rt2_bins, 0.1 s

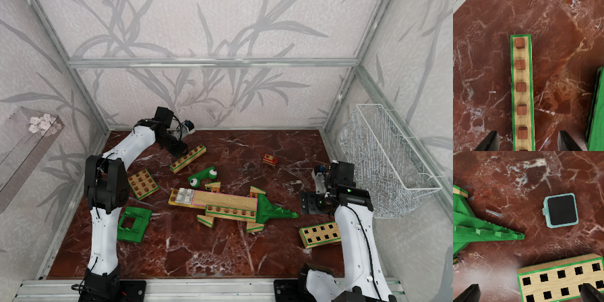R 230 -347 171, 42 0 -91, 0 -100 0, 82. L 520 134 114, 36 -33 -87, -73 -68 -4, 50. Camera -130 -57 876, 64 0 -77, 0 -100 -1

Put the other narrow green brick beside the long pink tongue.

0 128 128 128 128 128 128 32 129 128 126 127 127 128 119
